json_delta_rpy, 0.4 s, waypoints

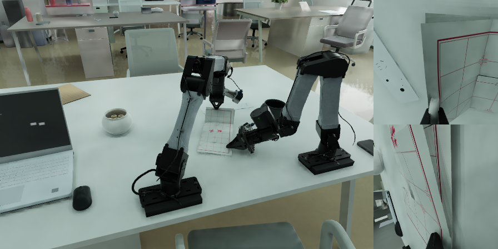R 179 13 14, 44 71 -55, -30 -47 -83, 0. L 406 -23 78, 22 -12 -97, -86 45 -25, 9. Camera -555 434 631, 81 -26 -53, -30 -95 1

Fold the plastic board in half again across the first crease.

{"right": {"position": {"x": -2.8, "y": -0.8, "z": -3.7}, "rotation": {"roll": -1.4, "pitch": 0.9, "yaw": 0.5}}, "left": {"position": {"x": -44.4, "y": 23.4, "z": 71.2}, "rotation": {"roll": -2.1, "pitch": -4.8, "yaw": 0.6}, "grip": 0.00}}
